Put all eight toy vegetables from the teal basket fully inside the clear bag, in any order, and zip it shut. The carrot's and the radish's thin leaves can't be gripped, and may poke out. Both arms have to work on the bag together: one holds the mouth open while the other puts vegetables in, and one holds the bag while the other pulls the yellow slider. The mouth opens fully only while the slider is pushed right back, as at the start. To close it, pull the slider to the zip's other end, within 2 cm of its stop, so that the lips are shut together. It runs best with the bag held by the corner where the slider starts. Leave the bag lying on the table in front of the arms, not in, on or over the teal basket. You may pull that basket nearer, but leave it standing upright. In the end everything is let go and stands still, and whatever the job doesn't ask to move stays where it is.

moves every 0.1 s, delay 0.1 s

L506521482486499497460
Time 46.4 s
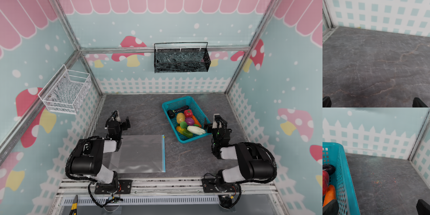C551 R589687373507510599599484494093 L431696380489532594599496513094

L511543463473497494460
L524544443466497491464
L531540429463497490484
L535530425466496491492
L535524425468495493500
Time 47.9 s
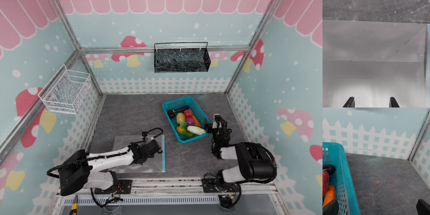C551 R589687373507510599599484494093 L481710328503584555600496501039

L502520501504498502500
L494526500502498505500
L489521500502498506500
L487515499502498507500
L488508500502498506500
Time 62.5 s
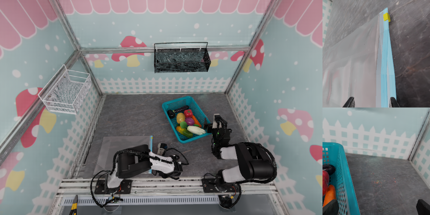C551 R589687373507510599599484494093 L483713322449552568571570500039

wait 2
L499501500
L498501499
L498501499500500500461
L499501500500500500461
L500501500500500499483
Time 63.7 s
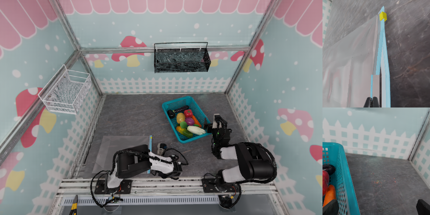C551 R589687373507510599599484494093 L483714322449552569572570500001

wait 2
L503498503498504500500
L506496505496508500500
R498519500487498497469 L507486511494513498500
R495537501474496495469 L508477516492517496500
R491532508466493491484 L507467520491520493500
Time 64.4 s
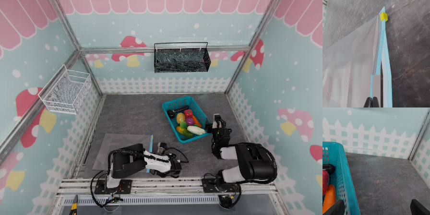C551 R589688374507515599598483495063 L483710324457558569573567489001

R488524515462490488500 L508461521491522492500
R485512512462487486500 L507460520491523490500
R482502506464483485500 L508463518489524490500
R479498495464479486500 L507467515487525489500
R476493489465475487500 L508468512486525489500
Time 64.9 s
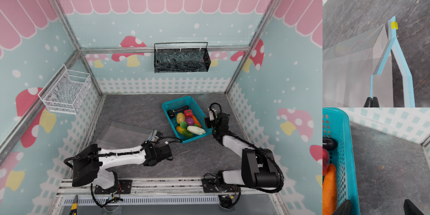C551 R586690380502554584593469518063 L479691333483569570579553468001

R474490485466473488500 L512467511487526486500
R473491482467473489500 L518464512488527483500
R469497474466473488500 L524457514489527480500
R467500468466473488500 L527450515491527477500
R468501464466473488500 L526447514492527476500
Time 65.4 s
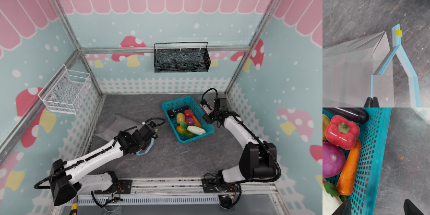C551 R579686378492581558579469553063 L476680338505579561578535448001

R472500463465474488500 L523448512492527477500
R476499465466475488500 L520446513493526477500
R479497466466476487500 L519444514494525477500
R479497474470478488500 L516448519497520480500
R478497482474480489500 L513451522499516482500
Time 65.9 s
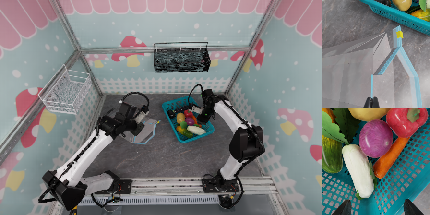C551 R567688369494598517552489584063 L474661347533580550573512433001

R480497493483485493500 L512460521502512486500
R483497501491490496500 L511466521504508489500
R491495500496495498500 L514476513505507491500
R496492500499497499500 L515481509505507492500
R498492498 L515484507505506493500
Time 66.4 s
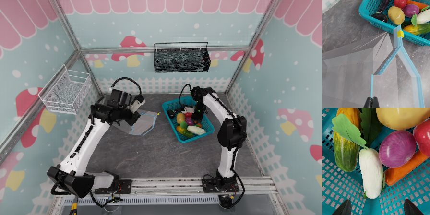C551 R560689370500600499538501592063 L472652353542578547571504430001

R497492499 L514484508505506493500
R497492500 L514484509505505493500
R497492501 L514484509505505493500
R497494501 L513485508505504494500
R498497500 L509488507505503495500
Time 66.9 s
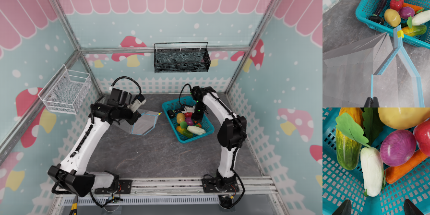C551 R560688370500600499537500593063 L474650353546576546569502428001

L506492505504502497500
L503496504503501498500
L501498502
hold
hold
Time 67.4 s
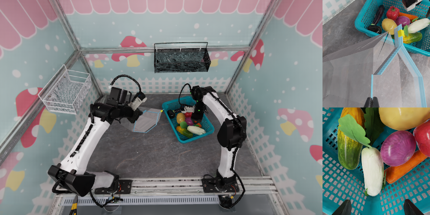C551 R560687369500600499537501593063 L476648355550572548567503426001

hold
L499502499
L499502499
L499502499
L499502499
L499502499
L499502499
L499502499
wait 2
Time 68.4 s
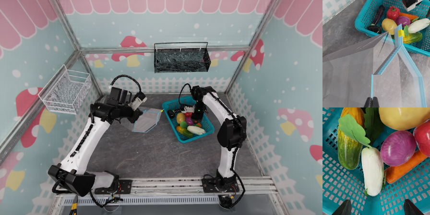C551 R560687369500600499537501593063 L476648355550573548567503426001

hold
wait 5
R497511510505499502500
R494521519510497503500
R496542512509496503500
R498554503507496502500
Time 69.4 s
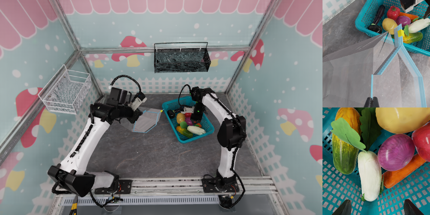C551 R559695371500600500535500594063 L476648355549573548568503426001

R500549498505497502500
R499537500505498502500
R499523502506498502500
R499519499503499501500
R500513497
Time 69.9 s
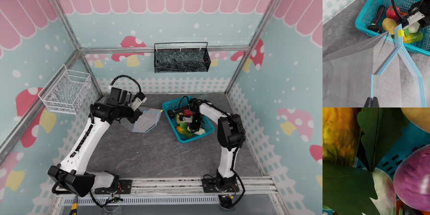C551 R560712367501600498533502594063 L476648355549573548568503426001

R500509497501499501500
R500506497500499501492
R500503497500499501492
R500503497500500500484
R500503497500500500484
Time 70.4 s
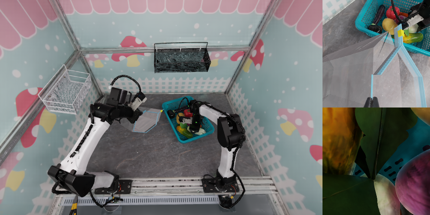C551 R560715366501600498533501595050 L476648355549573548568503426001

R500502497500500500484
R501502497500500501484
R501502497500500500492
R500501497500500500492
R501501497500500500492
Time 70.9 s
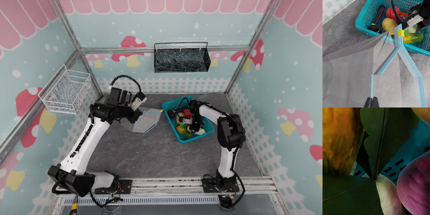C551 R560715366501600499533501595046 L476648355549573548568503426001

R501501497
R500501497
R501501497
R501501497
R500501497
R500501497
R500501498
R500501498
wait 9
R503488488494500499490
R506475477488500497490
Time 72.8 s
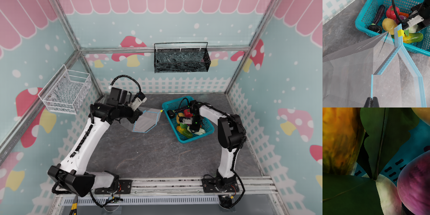C551 R560715366501600500532500595046 L476648355549573548568503426001

R501452489493501499490
R493431510502502502490
R486423519509508508490
R483424514510514511490
R480428504514524520490
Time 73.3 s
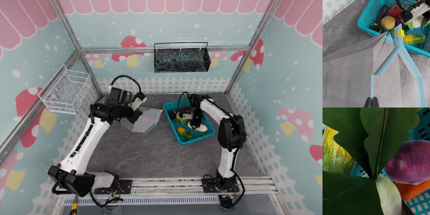C551 R559700367500600497535503594046 L476648355549573548568503426001

R476424505521532527490
R476423503526537531490
R478427503528538533490
R480434503527539532490
R482436505527540532490
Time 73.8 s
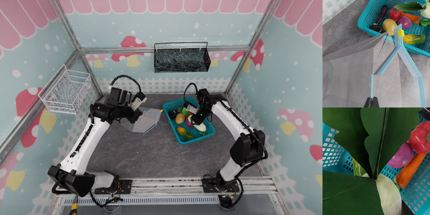C551 R554677360477595523570500571046 L476648355549573548568503426001

R483431506529541532490
R486425506532543532490
R487418508535545532490
R488413509537547533490
R487413511538547536490
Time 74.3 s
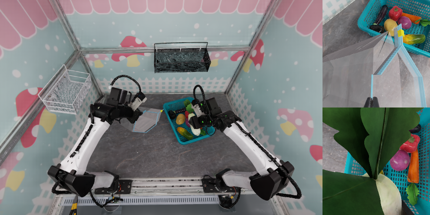C551 R547661352471576558593508536046 L476648355549573548568503426001

R488414510539548538490
R480420508536544541490
R473423505534539545490
R466429506527531550490
R461436507521524554490
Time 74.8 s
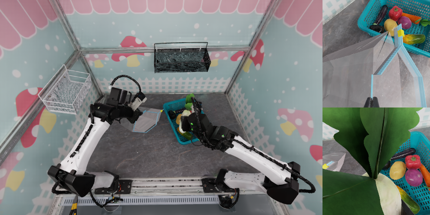C551 R533648347477548585595529510046 L476648355549573548568503426001

R457441510517519557490
R454444511515515558490
R446452512512513553490
R440459512511511547490
R448465509509508536490
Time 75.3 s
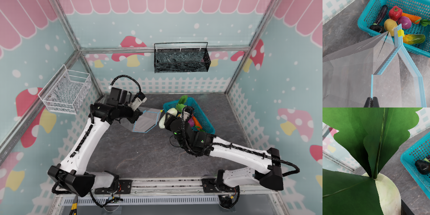C551 R508646348473528592573568501046 L476648355549573548568503426001

R462461508508506528490
R484451507508506525490
R496446507508506522490
R502450507507505520490
R502454506507505518490
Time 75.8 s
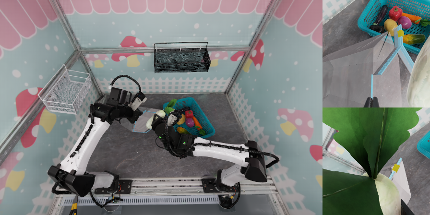C551 R498647348472524593567575501046 L476648355549573548568503426001

R502455506507504517490
R502455506507504516490
R502460505506504515490
R503470504505503511490
R503483503503502507490
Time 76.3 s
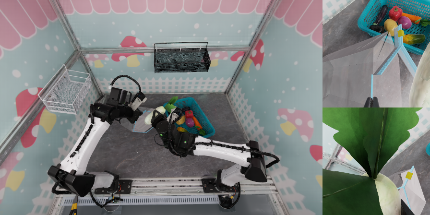C551 R497638350472516595557582503046 L476648355549573548568503426001

R503492501501501503490
R502495500
R501497499
R501498500
hold
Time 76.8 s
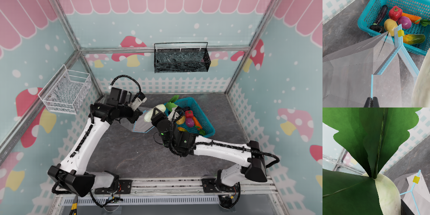C551 R498636350473514595555584503046 L476648355549573548568503426001

hold
hold
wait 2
R500502499
R494504500498499502490
R489506501497500505490
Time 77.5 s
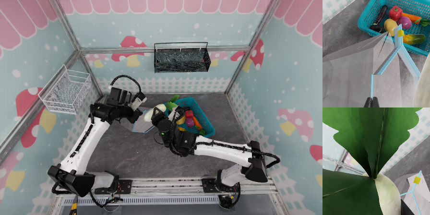C551 R498636350473514595554584503046 L476648355549573548568503426001

R480514502498500506490
R471526503498500504490
R465540504498499499490
R464544502499499497490
R472535500499499498490
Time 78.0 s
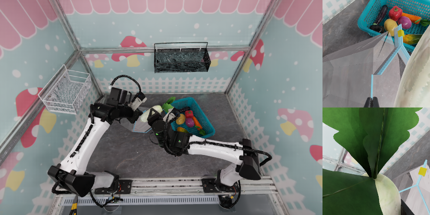C551 R490643351472516595552586501046 L476648355549573548568503426001

R480528499500499498490
R488518499500500499514
R492513499500500499512
R493513498500500498509
R493514498
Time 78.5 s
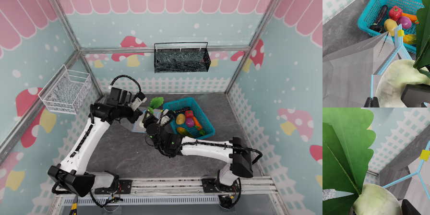C551 R487646351471516594552586501058 L476648355549573548568503426001

R493514498
R494514499
R495513499
R498510499
R500506500
